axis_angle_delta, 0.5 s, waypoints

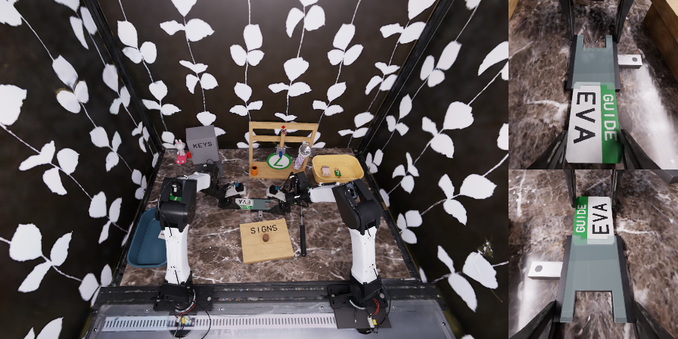R 377 -21 13, 6 82 -57, 100 -7 0, 69. L 384 130 23, -2 -73 -68, -100 3 -1, 53. Camera -131 74 873, 64 -2 -77, -1 -100 1

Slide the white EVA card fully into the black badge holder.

right rotation: 0.54 -0.54 0.65 0.1; gripper: 5.8
left position: 0.1 -0.6 -0.1; rotation: -0.96 -0.16 -0.23 3.0; gripper: 4.1
